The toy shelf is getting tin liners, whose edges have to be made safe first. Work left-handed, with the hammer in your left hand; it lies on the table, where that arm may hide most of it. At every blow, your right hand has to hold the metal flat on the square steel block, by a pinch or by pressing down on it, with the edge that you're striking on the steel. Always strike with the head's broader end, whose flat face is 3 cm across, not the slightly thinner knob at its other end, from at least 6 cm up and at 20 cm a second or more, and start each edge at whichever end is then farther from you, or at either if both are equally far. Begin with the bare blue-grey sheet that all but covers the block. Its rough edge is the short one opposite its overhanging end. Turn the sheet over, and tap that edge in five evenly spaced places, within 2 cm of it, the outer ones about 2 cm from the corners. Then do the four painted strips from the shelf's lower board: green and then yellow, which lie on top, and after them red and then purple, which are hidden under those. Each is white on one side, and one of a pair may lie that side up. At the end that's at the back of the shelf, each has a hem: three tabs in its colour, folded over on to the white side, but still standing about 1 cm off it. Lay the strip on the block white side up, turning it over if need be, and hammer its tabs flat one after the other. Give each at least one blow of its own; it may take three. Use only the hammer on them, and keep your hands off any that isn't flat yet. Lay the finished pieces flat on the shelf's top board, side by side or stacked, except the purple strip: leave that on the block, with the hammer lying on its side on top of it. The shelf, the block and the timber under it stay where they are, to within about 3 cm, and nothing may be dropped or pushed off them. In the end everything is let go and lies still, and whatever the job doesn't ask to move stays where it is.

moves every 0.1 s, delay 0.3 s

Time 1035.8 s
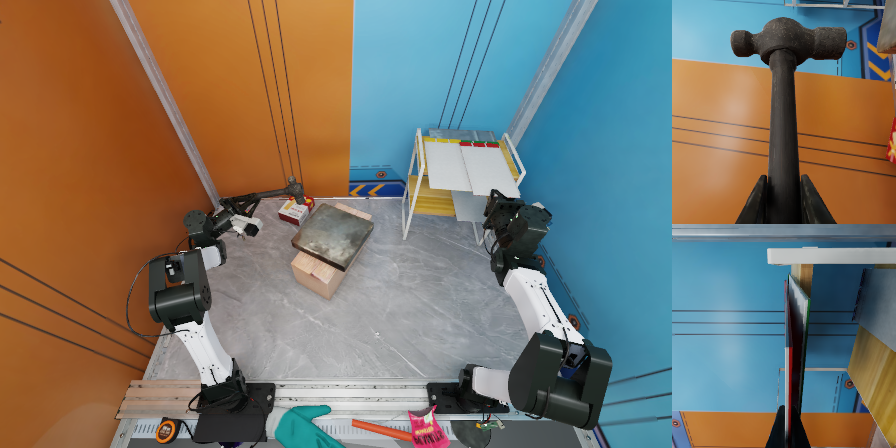C551 R606633388511500599501600500009 L435651402572485568516599504021

R500518502493500503533
R501527504490500504514
R501533505488500504500
R501532505488500504500
R501532505488500504500
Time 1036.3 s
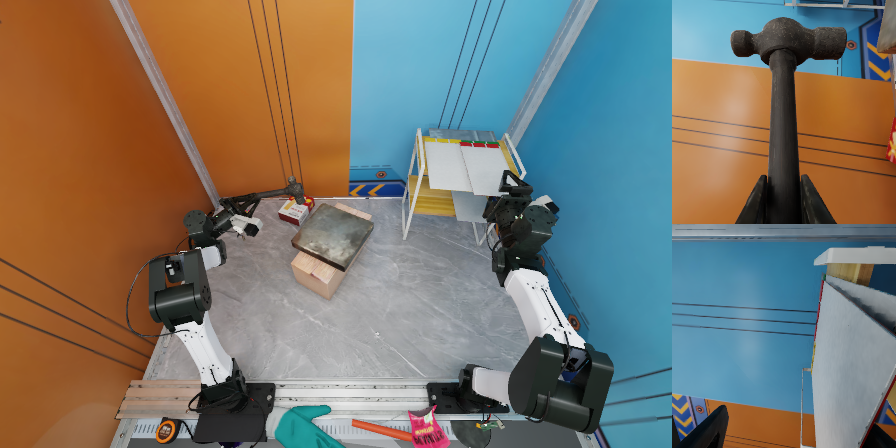C551 R606624387511489599504599511078 L435651402572485568516599504021

R499531491489500503500
R498532478489500503500
R496533466489500503500
R495531460490500503500
R496503463503499499460
R498487467512499496460
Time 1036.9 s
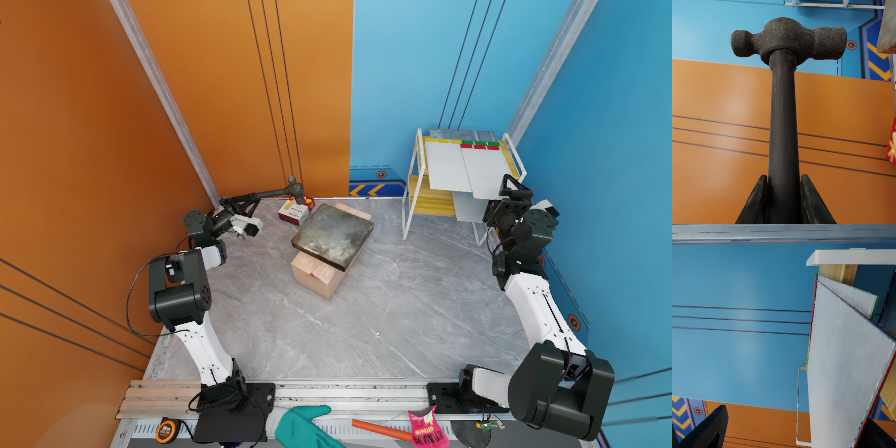C551 R606631384512497599501600503079 L435651402572485568516599504021

R501495480513498496474
R503498490514498495495
R504492496517498494500
R504487499520498493500
R504485502521498492500
